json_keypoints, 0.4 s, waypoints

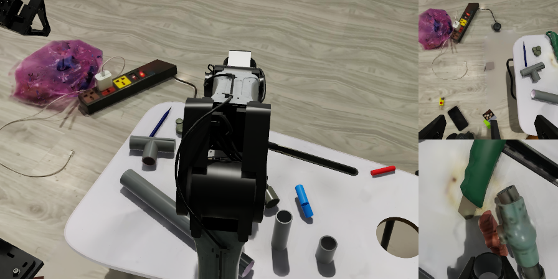R 352 -84 61, 16 11 -98, 56 -83 0, 27. L 276 273 307, 50 -1 -87, 0 -100 2, 95. Camera -207 -337 817, 59 31 -75, 47 -88 0
{"right": {"points": [332.6, -97.4, 179.0, 339.1, -64.8, 61.4, 365.4, -103.5, 61.4]}, "left": {"points": [215.6, 274.5, 411.3, 275.7, 215.4, 308.4, 275.8, 330.0, 306.6]}}

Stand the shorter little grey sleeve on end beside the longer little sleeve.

{"right": {"points": [350.8, -183.0, 201.6, 396.5, -145.5, 96.7, 406.5, -162.8, 96.8]}, "left": {"points": [215.6, 274.5, 411.3, 275.7, 215.4, 308.4, 275.9, 330.0, 306.5]}}
